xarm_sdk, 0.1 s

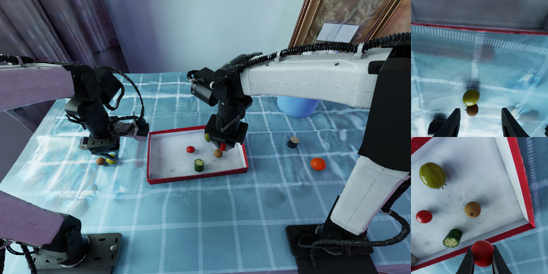R 242 -62 90, 1 1 -100, -38 -92 -1, 20. L 245 257 80, -3 0 -100, -99 -16 3, 48. Camera -73 9 551, 61 -3 -80, -4 -100 1
right.set_servo_cartesian([241.9, -62.0, 90.4, -179.4, -0.3, -22.5])
right.set_gripper_position(177)
left.set_servo_cartesian([245.5, 257.0, 79.5, 178.1, 0.6, -80.6])
left.set_gripper_position(436)

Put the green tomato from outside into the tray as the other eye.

right.set_servo_cartesian([235.3, -45.3, 81.0, -180.7, 0.3, -24.3])
right.set_gripper_position(160)
left.set_servo_cartesian([251.9, 276.0, 79.6, 179.9, 0.2, -87.1])
